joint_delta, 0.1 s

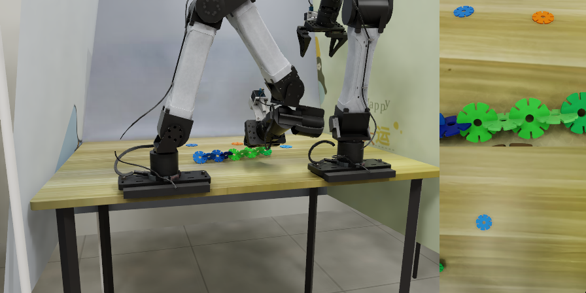R joints -12 77 97 -85 -5 -11, 274 -272 302, 43 0 -90, 0 -100 0, 95. L joints -89 107 52 -45 -62 -100, 153 -28 60, 88 9 -46, 9 -100 -3, 38. Camera -812 306 262, 95 -24 -21, -24 -97 0

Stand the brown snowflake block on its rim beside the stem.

R500500500500500500501 L479521455462446377495
